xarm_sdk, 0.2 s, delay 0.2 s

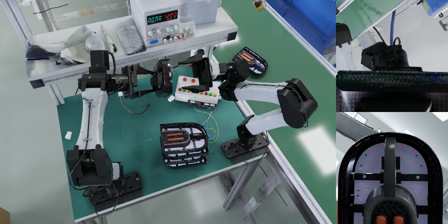R 150 -41 368, -8 94 33, 80 -13 58, 79. L 190 64 332, 2 -94 -33, 81 -18 56, 59. Camera -425 224 1031, 55 -20 -81, -34 -94 0
right.set_servo_cartesian([149.8, -40.7, 367.6, 60.8, -48.2, -152.3])
right.set_gripper_position(707)
left.set_servo_cartesian([190.4, 64.0, 331.7, 120.5, 49.5, 25.3])
left.set_gripper_position(534)

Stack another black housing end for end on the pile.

right.set_servo_cartesian([152.2, -40.8, 370.1, 59.7, -48.5, -152.0])
right.set_gripper_position(713)
left.set_servo_cartesian([180.5, 54.6, 358.6, 112.5, 52.2, 16.6])
left.set_gripper_position(172)
